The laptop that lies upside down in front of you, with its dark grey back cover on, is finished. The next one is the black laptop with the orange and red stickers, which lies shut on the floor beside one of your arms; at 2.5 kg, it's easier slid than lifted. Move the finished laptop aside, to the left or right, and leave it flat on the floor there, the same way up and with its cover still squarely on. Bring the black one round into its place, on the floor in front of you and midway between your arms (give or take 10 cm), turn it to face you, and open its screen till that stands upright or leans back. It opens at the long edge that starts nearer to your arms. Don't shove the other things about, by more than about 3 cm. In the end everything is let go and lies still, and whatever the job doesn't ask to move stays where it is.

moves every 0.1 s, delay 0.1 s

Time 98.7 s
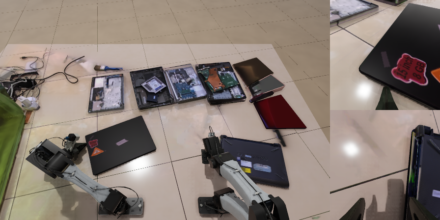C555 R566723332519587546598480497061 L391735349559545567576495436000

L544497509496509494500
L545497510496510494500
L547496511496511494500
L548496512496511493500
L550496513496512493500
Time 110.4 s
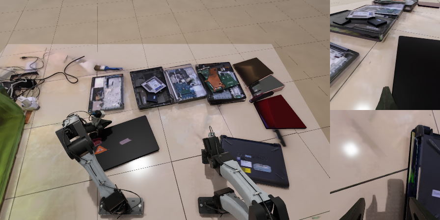C555 R566723332519587546598480497061 L425724382578535553556500417000

L516516512498505499500
L517516511497505499500
L518516510497505499500
L518516510497505499500
L518517510497505498500
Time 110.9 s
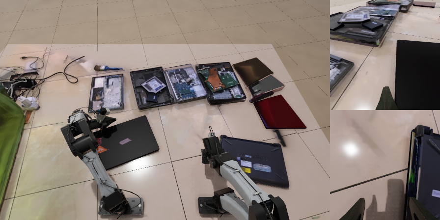C555 R566723332519587546598480497061 L431723386580535548551501414000

L518517510497504498500
L519517509497504499500
L519516509496505499500
L519516509497505499500
L518516509498505499500
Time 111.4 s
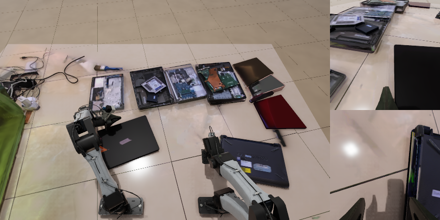C555 R566723332519587546598480497061 L438723389583535543546500411000

L519517508497505499500
L500525505495502504500
L485531501494499508500
L475536498493497510500
L476535497494497509500
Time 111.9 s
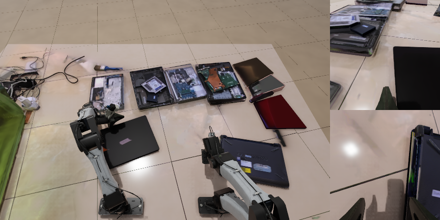C555 R566723332519587546598480497061 L440725390583539540544500410000

L473531498495496508500
L475527499495496507500
L477525500496497506500
L479523501497498506500
L482523500497498505500
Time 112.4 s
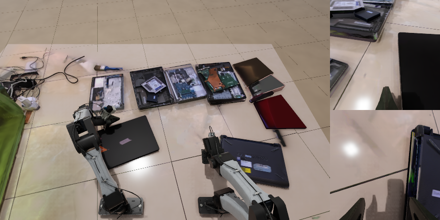C555 R566723332519587546598480497061 L431728389578546543548501412000

L484522499497498504500
L485522499497498504500
L484521500497498504500
L485521500497499504500
L488520500497499503500
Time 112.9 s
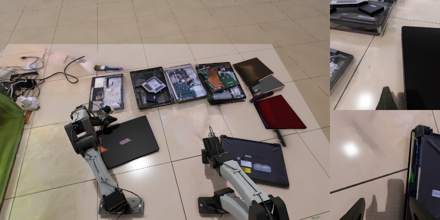C555 R566723332519587546598480497061 L428729389575549544549502413000

L491520500498499502500
L493521499497500501500
L494521498497500501500
L493521499
L495517499
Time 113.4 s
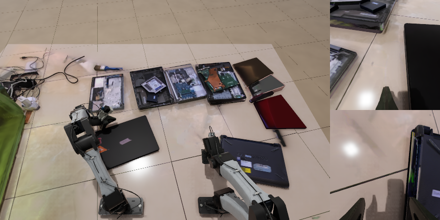C555 R566723332519587546598480497061 L426733388575551543550500413000

L496510500
L498502501
L499499502
hold
hold
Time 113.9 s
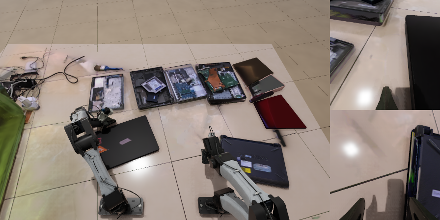C555 R566723332519587546598480497061 L426734388574552543550501413000

hold
hold
L501488500500500500540
L500476500500500500540
L500465499499499499540
L503460494496498498540
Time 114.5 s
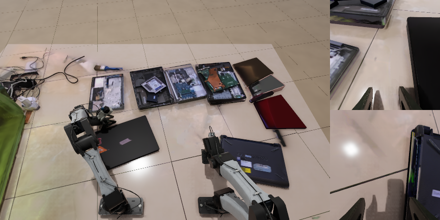C555 R566723332519587546598480497061 L426731389575551542549500413048

L495461493496492500537
L489465490494486502518
L486472483490481501500
L486481479486478499500
L487488477484477498500
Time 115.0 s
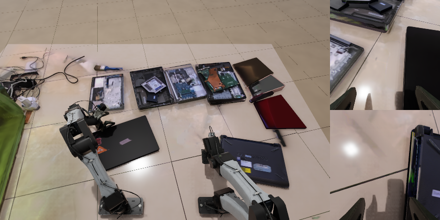C555 R566723332519587546598480497061 L421723385567555550562496421086

L488490477483476497500
L488490477483476497500
L487489477483475498500
L486489477484475498500
L486490477484475499500
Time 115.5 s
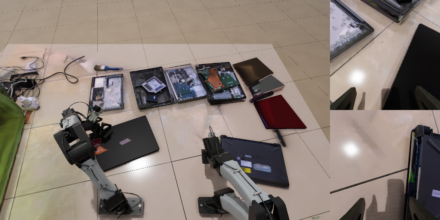C555 R566723332519587546598480497061 L415723377553564555581482444086

L486492476485475499500
L486493476485476499500
L486493476485475499500
L485493477485475500500
L485493477485475500500
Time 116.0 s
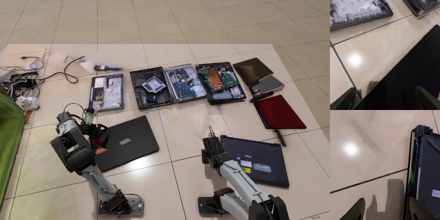C555 R566723332519587546598480497061 L410722368538574555593472474086

L484493476486475500500
L484494475486475500500
L485495474486475500500
L487495473485475500500
L487495472485475500500
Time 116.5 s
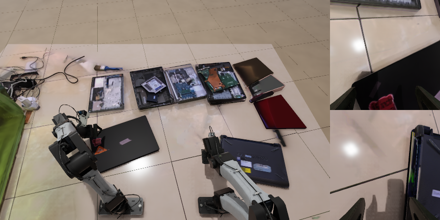C555 R566723332519587546598480497061 L403721360522584549595470509086

L486495472485475501500
L485495472485474501500
L491499479490481502500
L496503487494488502500
L502508492497493502500
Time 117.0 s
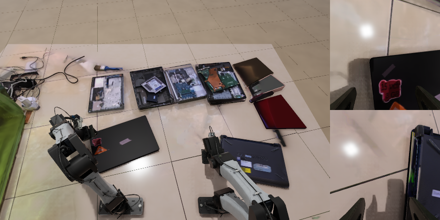C555 R566723332519587546598480497061 L399723354512591541590473533086

L505511494499496502500
L507513495499497501500
L508509495
L508508495
L508509495
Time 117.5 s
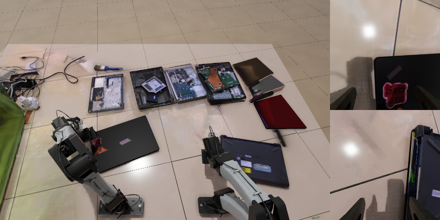C555 R566723332519587546598480497061 L398726354510590542590474535086

L509510496
L510511496
L511512497
L512513496497499500500
L511511497497500499500
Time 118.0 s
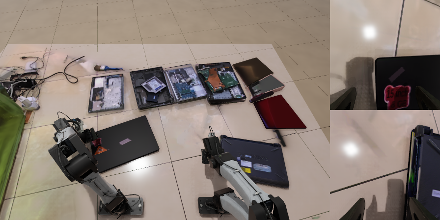C555 R566723332519587546598480497061 L399728354509590543590474536086

L511510495496500499500
L509508496497500499500
L509507496497500499500
L509507496497500499500
L509507496497500499500
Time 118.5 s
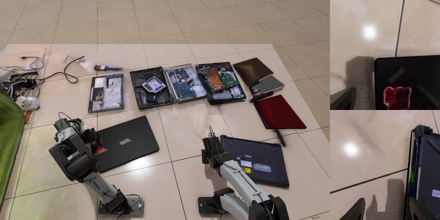C555 R566723332519587546598480497061 L399729354509590542590474536086

L508506496
L505504497
L502501499
hold
hold
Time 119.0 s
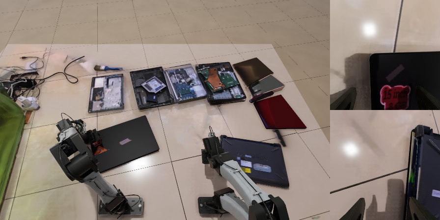C555 R566723332519587546598480497061 L401731353510591540589474537086

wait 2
L506500503
L510500505
L511499506
L509497506501501500500
L507495505
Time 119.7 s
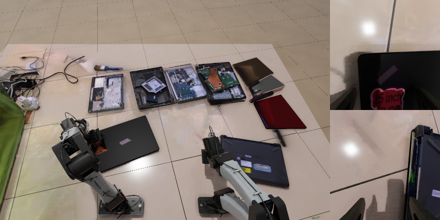C555 R566723332519587546598480497061 L405732354511592539589474536086

L507495504502501500500
L507495504
L507493505503500499500
L509493505503501498500
L509493505503501498500
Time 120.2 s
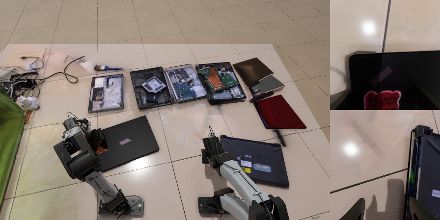C555 R566723332519587546598480497061 L406733355511592538590475537086

L509493505503502498500
L509492505503502498500
L509492505503502498500
L509492505503502498500
L509492505504502498500
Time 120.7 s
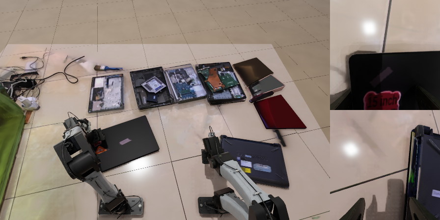C555 R566723332519587546598480497061 L406733355510592538590475537086

L509492505504502497500
L508492505503502497500
L508492505503502497500
L507492505503502497500
L507492506504502498500
L506492506504502498500
L506493505503502498500
L506494505503502498500
L506493506503502498500
L506493505503502498500
L506494505503502498500
L506494505503502498500
L506494505503502498500
L506493505503502498500
L506494505503502498500
L506494505503502498500
L521492509505504493500
L536491512507507489500
L538491512507507488500
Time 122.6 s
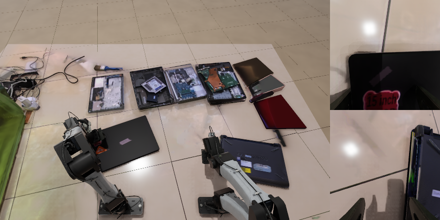C555 R566723332519587546598480497061 L407733355509592539590475536087

L548490515508509485500
L556490517508511482500
L560491518507512482500
L562492518506512483500
L561494516505511484500
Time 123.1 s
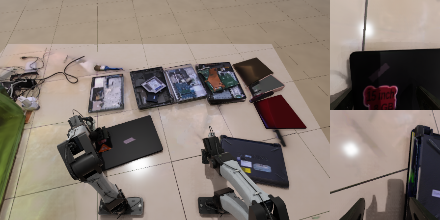C555 R566723332519587546598480497061 L415730358514590541591473530088

L560496514504510484500
L562497513504511484500
L564498513503511484500
L569498513502512484500
L573498512502513483500
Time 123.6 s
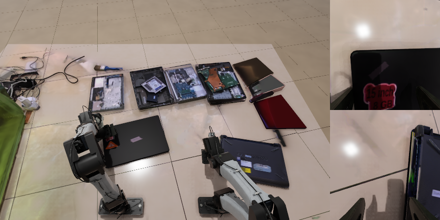C555 R566723332519587546598480497061 L425730363516590541593473524088

L568499510502512483500
L563499507501511483500
L565500505500511483500
L569500506500512483500
L576501506499514483500
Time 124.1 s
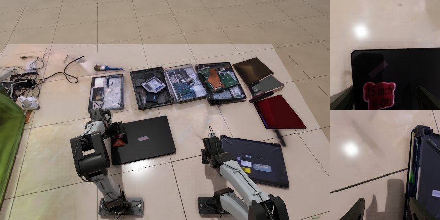C555 R566723332519587546598480497061 L436729366518590540595474518088

L580501505499515482500
L574501503499514482500
L565501502498512482500
L564501501498511483500
L567502502498512484500
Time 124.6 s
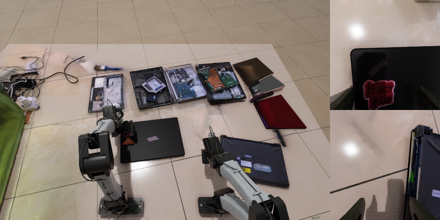C555 R566723332519587546598480497061 L449729369522590538596472510088

L574502502498513484500
L580501501497515482500
L574501500497514482500
L565501500497512482500
L565501500497512483500
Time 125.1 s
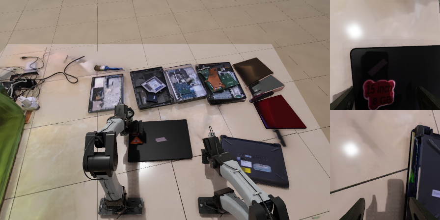C555 R566723332519587546598480497061 L463729369525590535596472503088

L570501500497513484500
L578500500497515484500
L573500499496515482500
L576499497496515481500
L554502500496510485500
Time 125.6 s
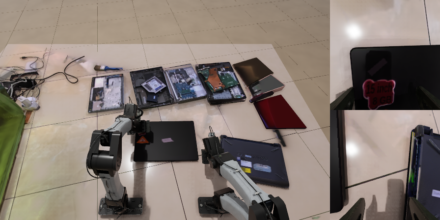C555 R566723332519587546598480497061 L473729370525591534597474498088

L535505503497506490500
L521507505498503493500
L510508508498500497500
L497509508499499498500
L486510508499498500500
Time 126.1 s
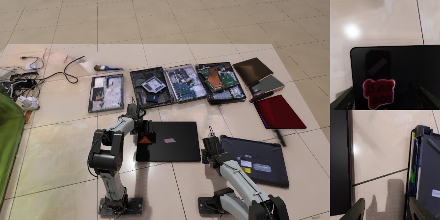C555 R566723332519587546598480497061 L474729370525591534597474498088

L479510508499497501500
L473511508499496503500
L470512508499496505500
L466501508500496507500
L461491508500496508500
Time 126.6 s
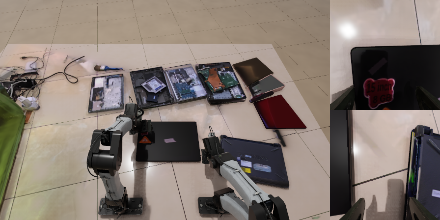C555 R566723332519587546598480497061 L474728369531590531595468497087

L463491510501495509500
L464493517504494509500
L465500518504494511500
L463505516502493512500
L463506515502493512500
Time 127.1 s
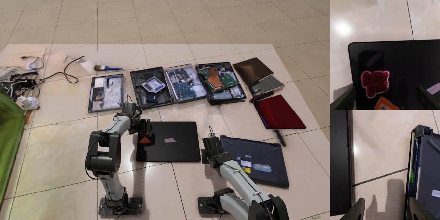C555 R566723332519587546598480497061 L474725368535589530593465495087

L462506516502492513500
L467509512501493512500
L475511507500495511500
L482513503499496510500
L486511502499497508500
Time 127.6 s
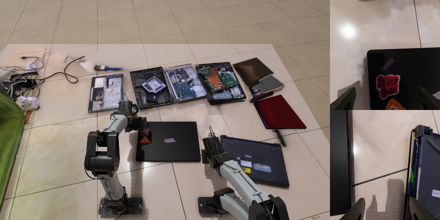C555 R566723332519587546598480497061 L467725372527590533596471499087

L490507502499498506500
L493503501500498503500
L497501501
hold
hold
